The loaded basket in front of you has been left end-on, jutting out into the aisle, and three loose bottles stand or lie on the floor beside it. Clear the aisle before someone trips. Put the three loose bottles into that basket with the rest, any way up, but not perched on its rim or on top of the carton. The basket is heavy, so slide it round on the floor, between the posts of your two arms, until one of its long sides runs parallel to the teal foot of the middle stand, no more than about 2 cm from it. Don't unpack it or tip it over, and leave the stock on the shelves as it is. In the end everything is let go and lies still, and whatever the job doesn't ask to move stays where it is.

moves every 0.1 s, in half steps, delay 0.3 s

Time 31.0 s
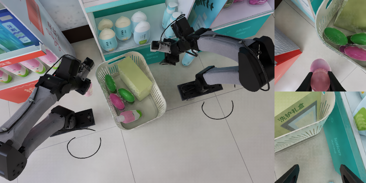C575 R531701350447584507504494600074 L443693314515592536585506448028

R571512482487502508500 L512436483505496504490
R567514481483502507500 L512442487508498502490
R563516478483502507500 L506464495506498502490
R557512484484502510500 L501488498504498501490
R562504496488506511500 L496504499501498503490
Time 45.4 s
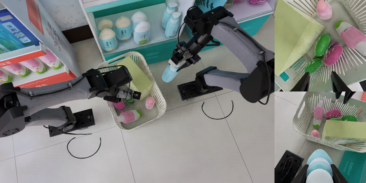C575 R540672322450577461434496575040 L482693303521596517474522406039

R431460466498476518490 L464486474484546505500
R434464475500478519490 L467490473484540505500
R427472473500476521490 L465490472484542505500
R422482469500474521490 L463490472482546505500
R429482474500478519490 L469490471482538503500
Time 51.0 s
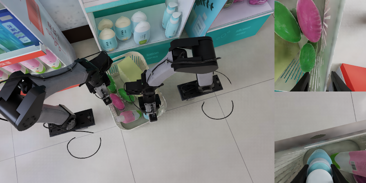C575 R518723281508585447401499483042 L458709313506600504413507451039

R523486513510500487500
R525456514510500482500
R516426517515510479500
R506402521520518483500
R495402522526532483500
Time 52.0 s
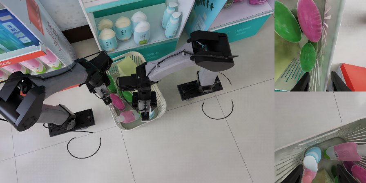C575 R510704281505586450400505498060 L458709313506600504413507451039

R486474506537554482500
R486478504537554482500
R487480502536554484494
R489486503537554482494
R491494503539554483493
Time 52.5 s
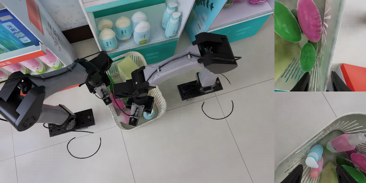C575 R505698278503592461405515528060 L458709313506600504413507451039

R492498504539554481500
R492498504539554483495
R491496503538554485500
R491496503540554485495
R492496504540554485500
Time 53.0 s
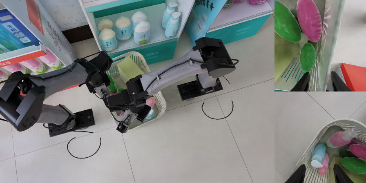C575 R501693272502596473418517555051 L458709313506600504413507451039

R492496506540554487500
R494496506542554488500
R494498506542554488500
R494502506541552490500
R492510504540550492500
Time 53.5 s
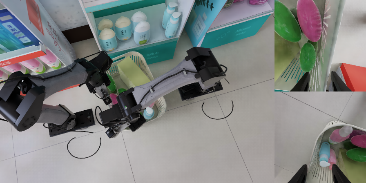C575 R497690266504599485440514578045 L458709313506600504413507451039

R489518503538548493500
R479540500532540497500
R475554499529532503500
R477554505525524506500
R486552512523514507500
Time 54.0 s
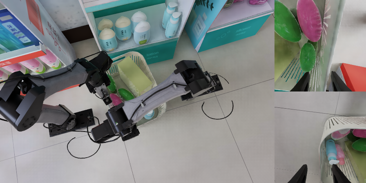C575 R493691260508600495465507593045 L458709313506600504413507451039

R486546517518506508500
R492544520518502508500
R499550525520500504500
R502552526520500504500
R500548525520498504500
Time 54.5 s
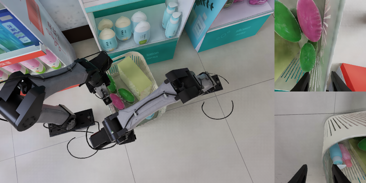C575 R491698258510599499477503597045 L458709313506600504413507451039

R499538525519498506500
R495536522515498505500
R498536520513498504500
R500540519514498502500
R502540520512498502500
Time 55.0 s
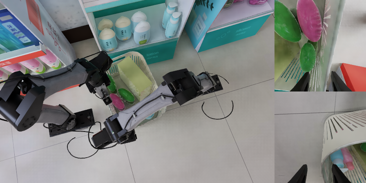C575 R493703258512599500477503597045 L458709313506600504413507451039

R500534519514498502500
R500528521514498502500
R498524518513498504500
R498522520513498504500
R500522521514498502500
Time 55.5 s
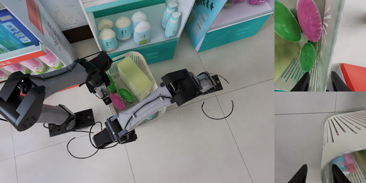C575 R493705258512599500477503597045 L458709313506600504413507451039

R500518519512498502500
R497514516510498503500
R499506510508498502500
R496502505
hold
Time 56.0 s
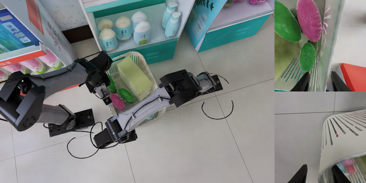C575 R493708259512599502477501597045 L458709313506600504413507451039

hold
R499498497
R499496496
R499496496
R499496497
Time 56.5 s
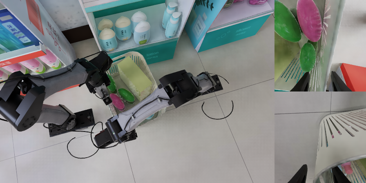C575 R493709261511599505476497597045 L458709313506600504413507451039

R499496497
R499496497
R499496497
hold
R498496499
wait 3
R501496498500500500469 L509498505500500500475
R500496494500500500469 L516496509501500498475
R502496494500500500470 L515496511501500498472
R505498497500500500486 L517496512501500498485
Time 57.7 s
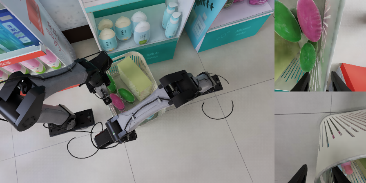C575 R492708261510599505476497597038 L458709313506600504413507451034

R512496502502490501494 L511500491499500497500
R518492497501472503495 L499502468496494501500
R531490495501460503500 L497502455496484501500
R542490492501452503500 L494500444496476501497
R550490495501448503496 L497500442496470501497
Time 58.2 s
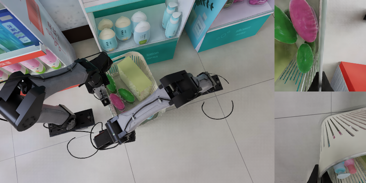C575 R492708259510599504482498598005 L457709312502600504411504455004

R552490500503446503496 L501500444494468500497
R553490504504446501496 L502498448494466500497
R552490508504446501496 L501498450494466500497
R551490512504446501496 L502498453492466500497
R552492516504444501496 L502498453492466500497
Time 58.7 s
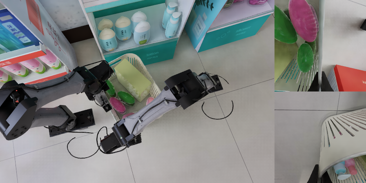C575 R498708257509600503470499596005 L456709304502600507416505446003

R551490518506444502496 L504498455492466500497
R550492520506444502496 L504498455492464498497
R549490524506444502496 L505498458492464498497
R550490526506444502496 L507498458494464498497
R549492530506444502496 L510498461494464498497
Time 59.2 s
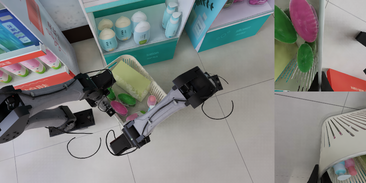C575 R505708256508600504457500590005 L457709298502600507425506434003

R549492532506444500496 L511498464494464498497
R546492535508444502496 L514496469494466498497
R545492537508444502496 L515496471495466496497
R546492542508444502496 L525494474495464496497
R545492543508444500496 L530492478495464494497
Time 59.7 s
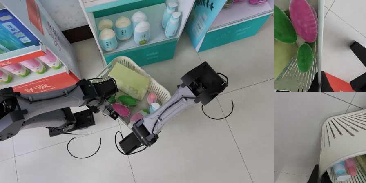C575 R513708258506600504444500583005 L459709292501600508436506424003

R546492546510444501496 L539490483496464492497
R546492546510444503496 L548486486497466489497
R545492550510444503496 L554486488498466487497
R545492552510442503496 L560486489498466485497
R542492553510444501496 L561486492498466485497
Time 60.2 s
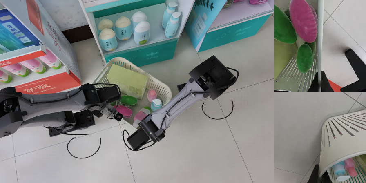C575 R519708262505600505432500573005 L461709288500600508447507415003

R540492554510444503496 L565486493499466483497
R536492559510446503496 L566486496499466483497
R533492563510446503496 L566486496499466483497
R530492564508446502496 L566486496499468483497
R528492563508446502496 L566486496499468483497
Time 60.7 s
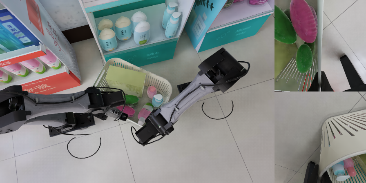C575 R526708268504600506422499563005 L465709284500600507460506408003

R528492563510446503496 L566486496498468485497
R528494563510446503496 L568486498498468485497
R526492565509446505496 L568486498498470485497
R523494566509444505496 L568486498499470483497
R522494565509444505496 L567486500501470484497
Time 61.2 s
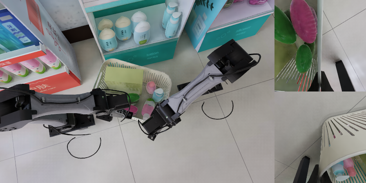C575 R532708276504600506413500550005 L469709283499600507474507404003

R520494565509444505496 L567486500500470485497
R517494566509444505496 L566486502500470485497
R515494565509444505496 L566486504500470485497
R513494567508444507496 L565486506500472485497
R511494566510442507496 L565486508500472485497
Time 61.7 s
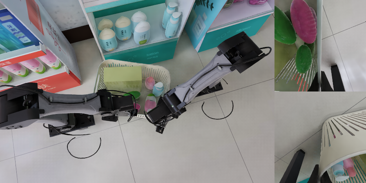C575 R537708285503600507407500536005 L473709282499600507489507401003

R509494566510442507496 L563488511500472485497
R505494564510442507496 L560488515500470485497
R500492567510442509496 L557488520500470487497
R498492566510442509497 L554488523499470489497
R496492568510444509497 L550488526499472489497
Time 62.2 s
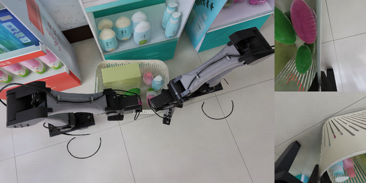C575 R540708295502600506402501522005 L478709283499600507503507400003

R490492564509446511497 L546488527500474492497
R486492565509450511497 L540490531500476492497
R483492560508454513497 L536490532500478494497
R480492544508460513497 L529490528502482494497
R478492537506464514497 L525490529501488496497
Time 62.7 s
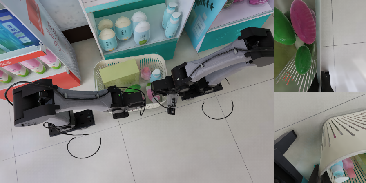C575 R542708306502600506400501508004 L482709285500600506517506402003

R475494534505466516497 L520492529501490496497
R473492533503468516497 L518492531501492496497
R473494527503468516497 L516492528501494498497
R476496524506472514497 L513494527
R478496523508476513497 L509496524
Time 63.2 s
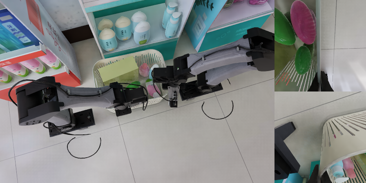C575 R542708313502600505400502501004 L484708288501600505524505403003

R480498525511480512497 L505498525498500499497
R482498526512482510497 L503498524
R480498523512480510497 L504498522
R481498521512480510497 L504498520
R481498519512480510497 L504498520
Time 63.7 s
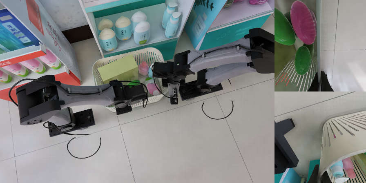C575 R542708316501600504400501499004 L485708289501600505526504404003

R481498519512480510497 L505498518
R481498519512480510497 L505498518
R481498519512480510497 L505498518
R482498517512480510497 L505498518
R483498516510482509497 L505498518
R485498514510484509497 L505498516
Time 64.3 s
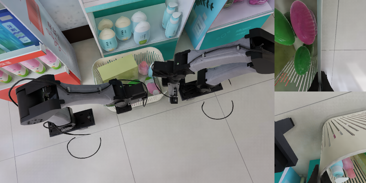C575 R542708317501600504400501499004 L484708290502600504527503404004

R484498512510484509497 L506498514
R486498510508484507497 L507498513
R487498508506484506497 L507496513
R487498507506486506497 L507496513
R488498505505486506497 L507496513
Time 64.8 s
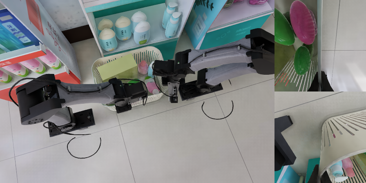C575 R542708318499600506400500498004 L484708291502600504528503404004

R488498505505486504497 L507496513
R488498505505486504497 L507496513
R488496505505486504497 L507496513
R505498497499498496514 L501502498500502500514
R523500488493510489507 L495506484499498497507
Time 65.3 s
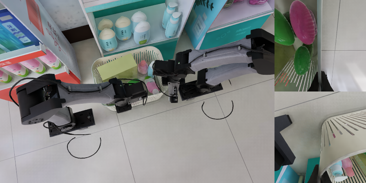C575 R542708318499600507400499497004 L484708291501600504528503404004

R521500488490520491519 L494506486501498498520
R526502479484534491512 L495504488501498498513
R530474470481538488508 L497472491499498502509
R544446459478538483500 L492444487498498508500
R550418455476540482500 L492414485498498508500
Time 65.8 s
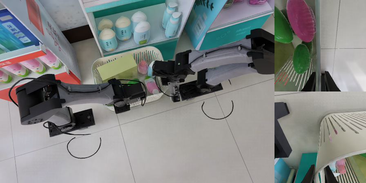C575 R539707321496599513402498481022 L482709290500600503527503404021

R552402453476544482500 L496396486
R540416460476546488500 L508404496501498496500
R548444467475546486500 L515420507502496492500
R565482468474546477500 L513452506
R566498468472546475500 L508474500
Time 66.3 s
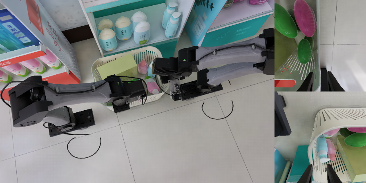C575 R535694320488598516403492476026 L482698289499600503527503404026

R565504468472546475500 L503486499
R560504468472546477500 L504488499
R558502468472548477500 L508488500
R558502468474546477500 L510488501
R556504469474546477500 L510488501
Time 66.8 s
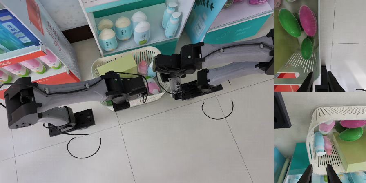C575 R534689320486598517404491475026 L483691290500600503527503404026

R554510469475542480500 L508490500
R549510471477540480500 L504494499
R541508477482536484500
R533506483487532488500
R523502488492526493500
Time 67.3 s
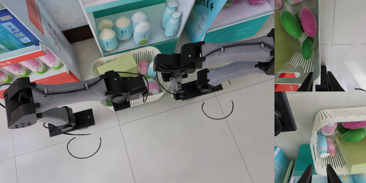C575 R537688319491599513402493481026 L484690290501600504527503404026

R514502494495522496500
R507500498498518499500
R502500501500514500500
R499500502502508501500
hold
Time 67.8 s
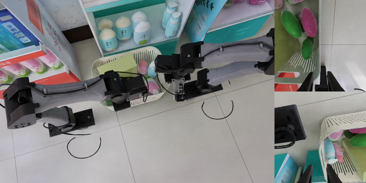C575 R542689316499600507400499491026 L484690290502600504528503404026

hold
hold
hold
R497500503
R497500503
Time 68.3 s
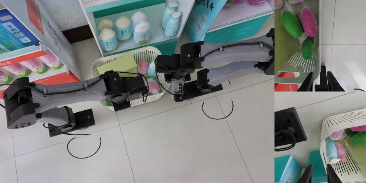C575 R542689316499600507400499497026 L484690290502600504528503404026

R497500503
hold
R497500503
hold
hold
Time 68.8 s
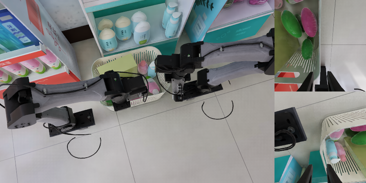C575 R542689316499600507400499497026 L484690290502600504528503404026

hold
hold
hold
hold
hold
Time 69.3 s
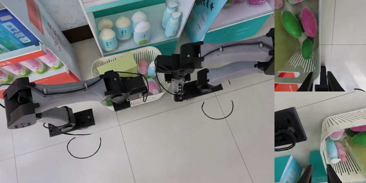C575 R542689316499600507400500497026 L484690290502600504528503404026

hold
hold
hold
hold
hold
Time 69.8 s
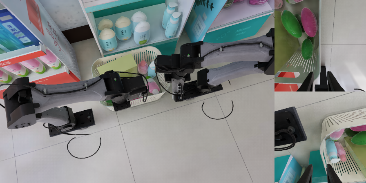C575 R542689316499600507400500497026 L484690290502600504528503404026

done
